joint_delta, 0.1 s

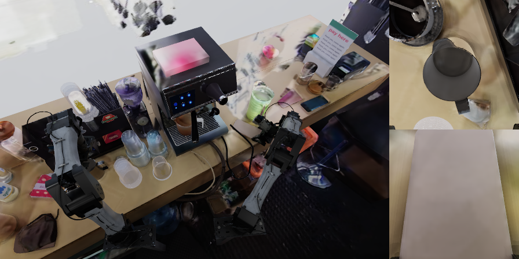R joints -36 141 108 -56 -42 -88, 441 -417 15, 41 53 -74, 79 -62 -1, 81. L joints 25 102 94 -77 -9 -65, 304 395 167, 0 17 -99, 100 -1 0, 91. Camera -105 -42 959, 54 -4 -84, -9 -100 -1

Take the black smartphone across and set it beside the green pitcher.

R500500500500500500511 L500500500500500500501
